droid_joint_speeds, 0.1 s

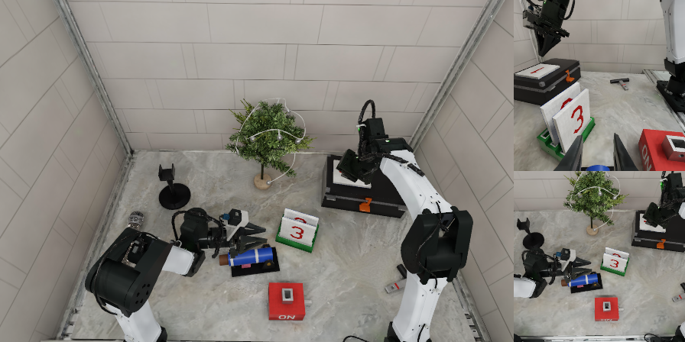R joints 6 113 107 -56 -9 35, 481 -227 193, 43 19 -88, 36 86 36, 0. L joints -21 99 29 64 61 5, 274 33 170, 11 -99 -5, -99 -11 0, 30. Camera -129 54 922, 65 -1 -76, 0 -100 1

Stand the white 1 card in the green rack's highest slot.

[-0.06, 0.37, 0.43, 0.08, 0.25, 1.10, 1.00, 0.00, 0.00, 0.00, 0.00, 0.00, 0.00, 0.67]
